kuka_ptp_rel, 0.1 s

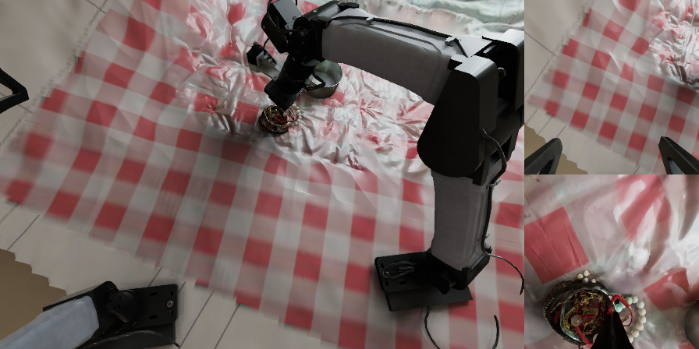R joints 30 132 111 -55 0 -15, 435 -54 46, 20 12 -97, 70 -72 5, 1. L joints 13 76 98 -83 7 10, 275 355 315, 49 -1 -87, 2 -100 2, 92. Camera 64 58 554, 33 -8 -94, -11 -99 4

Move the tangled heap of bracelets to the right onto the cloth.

R: PTP_REL {A1 0.05, A2 0.07, A3 0.04, A4 -0.03, A5 0.09, A6 -0.02}
R: GRIP(0.0)
